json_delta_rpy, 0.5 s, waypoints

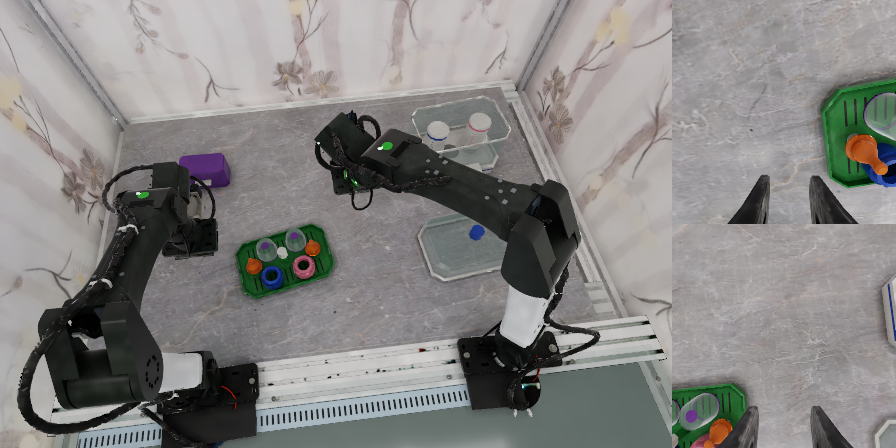R 365 -27 177, 53 8 -84, 9 -100 -4, 37. L 267 298 109, 16 -2 -99, 0 -100 2, 28. Camera -108 42 872, 46 -3 -89, -11 -99 -2

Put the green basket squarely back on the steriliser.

{"right": {"position": {"x": -63.5, "y": 107.3, "z": -43.9}, "rotation": {"roll": -1.7, "pitch": 0.2, "yaw": 2.7}}, "left": {"position": {"x": 0.9, "y": 49.6, "z": -3.6}, "rotation": {"roll": 0.8, "pitch": -0.7, "yaw": 8.7}, "grip": 0.29}}
